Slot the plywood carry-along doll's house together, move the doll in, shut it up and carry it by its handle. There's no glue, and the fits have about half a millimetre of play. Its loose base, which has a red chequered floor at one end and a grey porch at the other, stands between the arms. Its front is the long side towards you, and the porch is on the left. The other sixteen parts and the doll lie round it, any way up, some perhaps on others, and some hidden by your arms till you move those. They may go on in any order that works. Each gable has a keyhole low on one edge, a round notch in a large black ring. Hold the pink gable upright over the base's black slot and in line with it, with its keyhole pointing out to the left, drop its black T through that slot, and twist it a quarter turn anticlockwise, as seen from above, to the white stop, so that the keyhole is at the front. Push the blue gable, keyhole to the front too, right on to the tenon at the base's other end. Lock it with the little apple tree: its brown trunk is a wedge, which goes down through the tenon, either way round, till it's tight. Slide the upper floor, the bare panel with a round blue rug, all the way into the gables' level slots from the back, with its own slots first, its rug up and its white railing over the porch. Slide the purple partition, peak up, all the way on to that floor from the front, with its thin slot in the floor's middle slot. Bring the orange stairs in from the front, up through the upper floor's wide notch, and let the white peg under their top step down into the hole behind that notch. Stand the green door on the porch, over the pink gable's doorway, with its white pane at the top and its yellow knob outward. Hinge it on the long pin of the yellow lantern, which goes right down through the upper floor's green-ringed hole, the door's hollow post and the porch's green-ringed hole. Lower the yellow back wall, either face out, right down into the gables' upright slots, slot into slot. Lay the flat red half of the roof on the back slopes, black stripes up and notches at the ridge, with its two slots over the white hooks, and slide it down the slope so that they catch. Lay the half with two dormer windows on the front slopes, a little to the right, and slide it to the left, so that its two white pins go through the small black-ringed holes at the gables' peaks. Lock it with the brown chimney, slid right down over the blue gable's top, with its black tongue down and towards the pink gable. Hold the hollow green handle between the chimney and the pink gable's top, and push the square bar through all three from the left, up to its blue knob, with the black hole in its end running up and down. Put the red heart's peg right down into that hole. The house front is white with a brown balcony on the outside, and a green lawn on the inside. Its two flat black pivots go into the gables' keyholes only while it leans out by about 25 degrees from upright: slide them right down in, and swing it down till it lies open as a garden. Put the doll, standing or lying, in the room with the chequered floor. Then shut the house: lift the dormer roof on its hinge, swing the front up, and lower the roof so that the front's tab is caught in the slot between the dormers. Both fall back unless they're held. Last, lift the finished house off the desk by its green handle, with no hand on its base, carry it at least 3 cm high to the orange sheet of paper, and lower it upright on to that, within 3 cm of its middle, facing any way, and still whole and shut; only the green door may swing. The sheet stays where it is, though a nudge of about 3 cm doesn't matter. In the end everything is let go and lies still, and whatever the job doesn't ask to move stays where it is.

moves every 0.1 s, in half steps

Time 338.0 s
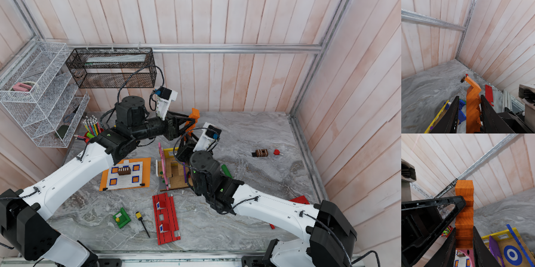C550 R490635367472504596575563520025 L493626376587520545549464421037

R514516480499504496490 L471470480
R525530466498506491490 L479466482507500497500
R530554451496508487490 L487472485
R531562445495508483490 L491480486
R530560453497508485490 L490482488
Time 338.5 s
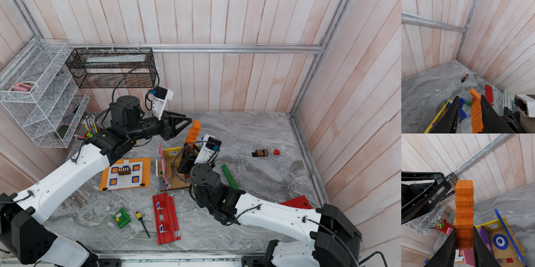C550 R492644360473508596580557518025 L491625375587520546550465421037

R522564460497508483490 L490480488
R515570464497508483490 L492482488
R509572463496508481490 L493486493
R505578466496508481490 L496494497
R500588469494508476490
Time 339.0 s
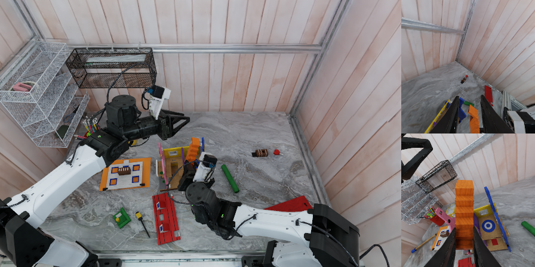C550 R491657352475514596587547516025 L490622374587518546549466420037

R500594471495508475490 L500504500
R500592471497508475490
R502588472499508475490
R502586470498508477490
R508558481499508484490
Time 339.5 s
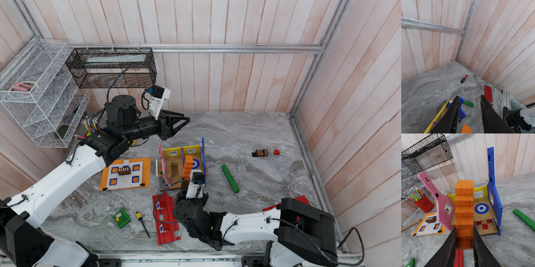C550 R489674347478521595593532515025 L490622374587518546549466420037

R510558480502508482490
R513564476502508480490
R511584467502508472490
R513568474501508476490
R502560480503506476490
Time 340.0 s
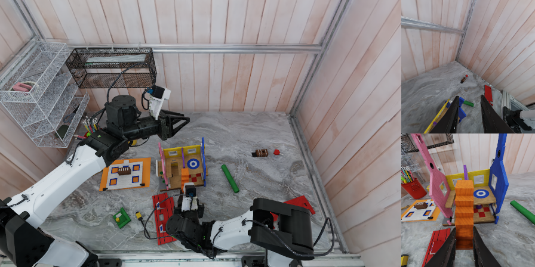C550 R487688341481525595597517515025 L490622374587518545549466420037

R490558480505504474490
R476564477504502470490
R481542484504504480490
R483520505504506489490
R488512520505506493490
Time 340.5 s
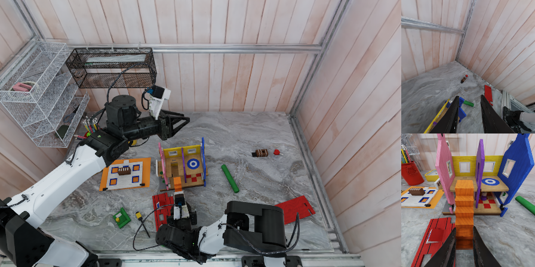C550 R481697338481528594598505518025 L490622374587518545549466420037

R487516526504506493490
R489514524503504495490
R489510522
R491506515
R498510512
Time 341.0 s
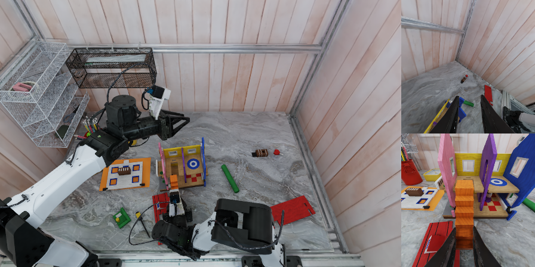C550 R477700342483526595598503517025 L490622374587518545549466420037

R504512513499502496490
R507514518499504496490
R509516518499504494490
R507516518501504496490
R506512511
